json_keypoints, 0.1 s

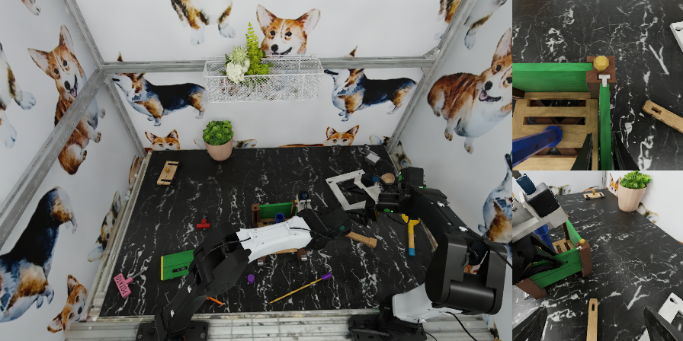R 327 -235 184, 38 82 -43, 91 -42 0, 94. L 297 -88 108, 67 6 -74, 8 -100 0, 19. Camera -130 61 891, 64 -1 -76, -3 -100 -1
{"right": {"points": [280.7, -333.7, 235.4, 275.2, -211.3, 184.0, 378.3, -259.6, 184.2]}, "left": {"points": [216.5, -94.3, 197.0, 298.7, -106.9, 108.3, 295.5, -68.4, 108.4]}}

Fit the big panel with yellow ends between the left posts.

{"right": {"points": [281.0, -333.7, 235.3, 275.3, -211.4, 183.9, 378.6, -259.6, 184.0]}, "left": {"points": [215.9, -93.3, 199.0, 297.8, -106.7, 110.4, 295.1, -69.2, 110.2]}}
